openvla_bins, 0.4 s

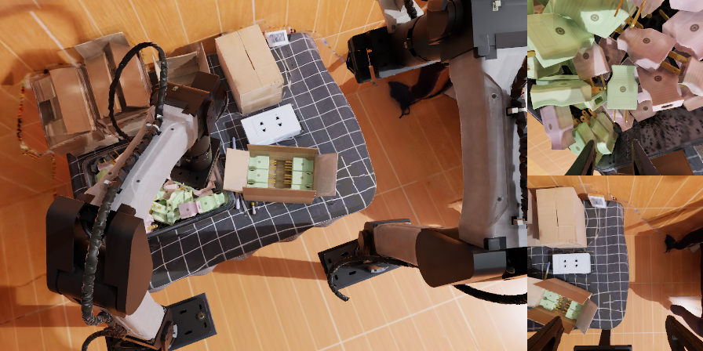R 181 -188 587, -15 -15 98, 95 -30 10, 93. L -129 6 758, -7 44 90, 26 -86 44, 34. Camera 808, 0 -31 -95

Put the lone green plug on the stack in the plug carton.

128 128 128 128 128 128 255 127 133 140 128 128 128 92
